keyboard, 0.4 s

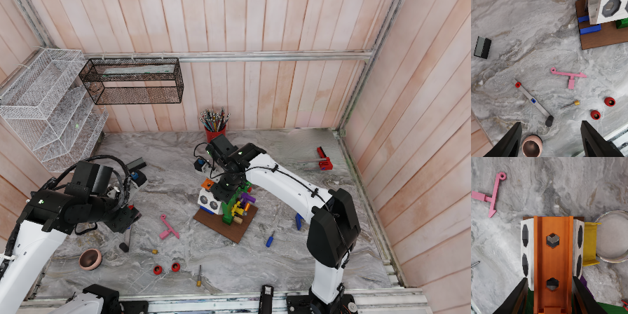R -50 694 422, -32 93 18, 50 0 87, 44. L -300 634 329, 16 88 45, 78 17 -61, 61. Camera 858, 0 77 63, 100 1 0

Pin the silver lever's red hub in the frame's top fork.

R> d50 r32 s4 i1 j1 x1 L> a7 f48 s11 k13 e20 j22 x19
